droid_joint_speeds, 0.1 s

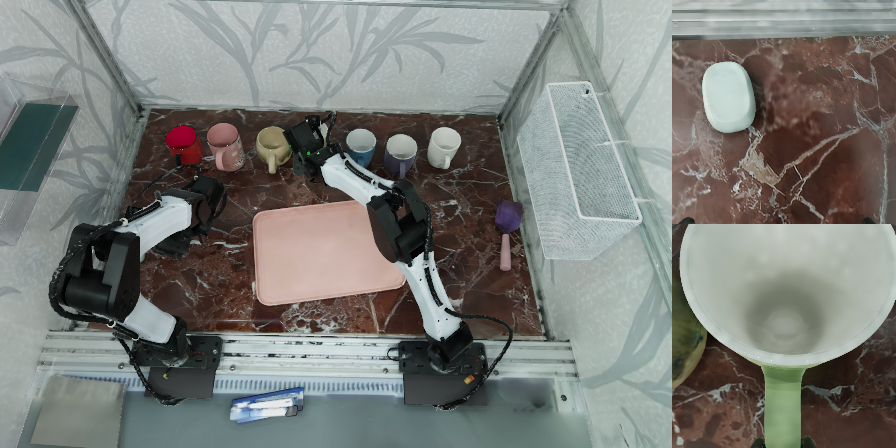R joints 38 136 112 -29 19 30, 503 17 79, 63 8 -78, 5 -100 -7, 13. L joints -12 90 49 -50 -45 -100, 261 367 87, 14 68 -72, 99 -9 10, 74. Camera -163 -46 989, 46 -1 -89, 2 -100 2

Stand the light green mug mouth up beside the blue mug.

[0.00, 0.00, -0.01, 0.01, -0.01, 0.00, 1.00, 0.07, 0.09, 0.04, -0.10, 0.06, -0.11, 0.25]
